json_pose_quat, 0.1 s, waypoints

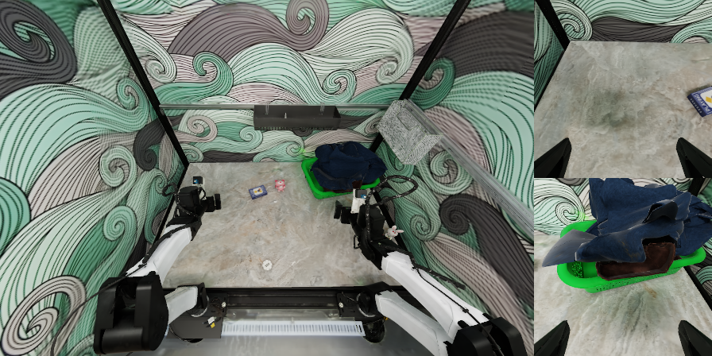R 330 -288 177, 92 -12 -38, -10 -99 7, 96. L 376 325 161, 83 6 -55, 6 -100 -1, 95. Camera -58 59 799, 65 0 -76, 0 -100 0
{"right": {"position": [0.330, -0.288, 0.177], "rotation": [0.057, 0.831, -0.025, 0.554], "gripper": 0.096}, "left": {"position": [0.376, 0.325, 0.161], "rotation": [0.020, -0.881, -0.026, -0.472], "gripper": 0.095}}

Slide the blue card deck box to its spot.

{"right": {"position": [0.325, -0.236, 0.208], "rotation": [0.045, 0.858, -0.011, 0.512]}, "left": {"position": [0.361, 0.285, 0.197], "rotation": [-0.034, -0.913, 0.092, -0.396]}}
